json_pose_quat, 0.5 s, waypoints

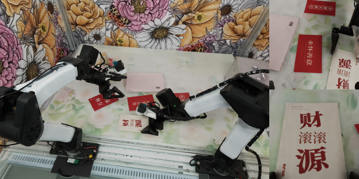R 162 17 13, 0 71 -71, 100 0 0, 95. L 238 140 172, 23 -73 -64, -95 -30 0, 94. Camera -246 20 723, 65 7 -76, 11 -99 0
{"right": {"position": [0.162, 0.017, 0.013], "rotation": [0.272, -0.652, -0.654, -0.270], "gripper": 0.095}, "left": {"position": [0.238, 0.140, 0.172], "rotation": [0.251, 0.731, -0.535, 0.340], "gripper": 0.094}}

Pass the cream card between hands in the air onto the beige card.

{"right": {"position": [0.162, 0.016, 0.011], "gripper": 0.084}, "left": {"gripper": 0.095}}
